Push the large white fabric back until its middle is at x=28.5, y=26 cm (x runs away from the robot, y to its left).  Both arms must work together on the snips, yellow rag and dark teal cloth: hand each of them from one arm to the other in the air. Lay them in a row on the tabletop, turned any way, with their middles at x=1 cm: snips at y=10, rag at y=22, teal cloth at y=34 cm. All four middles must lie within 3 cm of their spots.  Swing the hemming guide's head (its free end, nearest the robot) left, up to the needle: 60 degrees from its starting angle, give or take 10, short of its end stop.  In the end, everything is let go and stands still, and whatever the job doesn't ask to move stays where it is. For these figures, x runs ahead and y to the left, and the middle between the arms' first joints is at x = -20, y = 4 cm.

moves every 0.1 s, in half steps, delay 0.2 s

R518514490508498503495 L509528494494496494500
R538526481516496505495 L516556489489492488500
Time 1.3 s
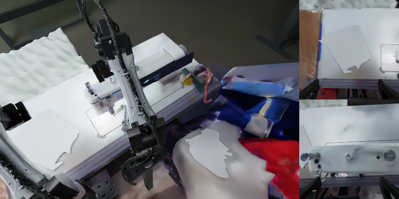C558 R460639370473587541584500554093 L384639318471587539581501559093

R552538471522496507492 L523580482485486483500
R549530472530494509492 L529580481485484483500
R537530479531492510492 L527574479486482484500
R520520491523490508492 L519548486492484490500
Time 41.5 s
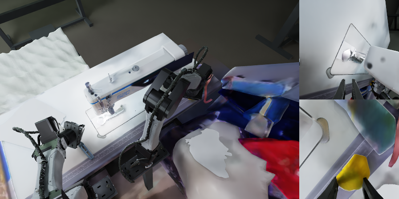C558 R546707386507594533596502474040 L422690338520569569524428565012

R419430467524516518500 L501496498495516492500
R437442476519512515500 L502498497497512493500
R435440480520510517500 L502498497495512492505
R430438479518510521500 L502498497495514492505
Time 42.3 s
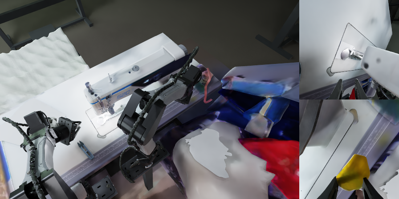C558 R527693376500590544592517464040 L419688339530570564529429564021

R410436474508504536500 L496492500499512487500
R426440479510504530500 L498494499499510490500
R426434479510502530500 L501494498500512488509
R424428478508502531500 L501494498500512488509
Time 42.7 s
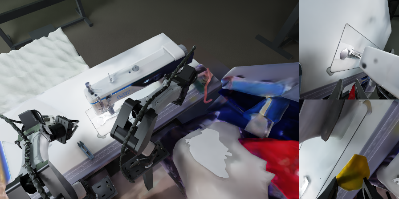C558 R517688373490589545588529463040 L417687340535569563529428563021

R416418472509502534500 L496492500501512487505
R430426479509502527500 L499494497500510488500
R427428473505502529500 L499492497501510487505
R424430466502500530500 L498492499502510485505
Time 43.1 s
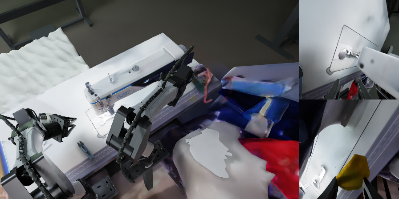C558 R508682369478587545583540462040 L414685341539568562530427561029

R417422459502500534500 L493490500504510483500
R432430466504500527500 L498492499502508485500
R426430467503500528500 L501492498504508486505
R420432466500498531500 L499490497504508486505
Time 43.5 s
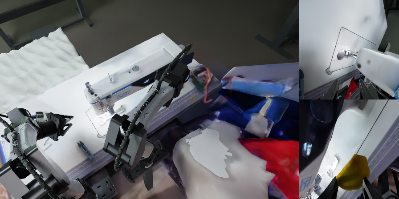C558 R498674364466584542577551461040 L411684342544565562529424558034

R410426462498498532500 L493488500505508484500
R426434467502500527500 L496492500504506486500
R423434468499498528500 L498492499505506484505
R419434467496496528500 L497490498506506483505
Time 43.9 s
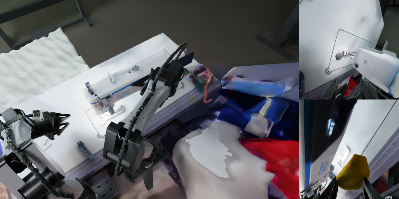C558 R489669361457582539572557461040 L408682343547562563528422556038

R410428466495494530500 L490488501507504481500
R427438470498498525500 L496490500505504484500
R427438470497498527500 L498490499505504484505
R421436471494496527500 L496488500508504484505
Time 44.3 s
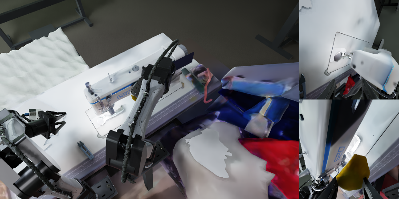C558 R477662357446578531567563461040 L404681344551557565526419552042

R408430473493492529500 L488488500509502482500
R427438477497496524500 L494490498506502483500
R430442477494498525500 L494490498506502483500
R427440477492496523500 L493488500508502484500
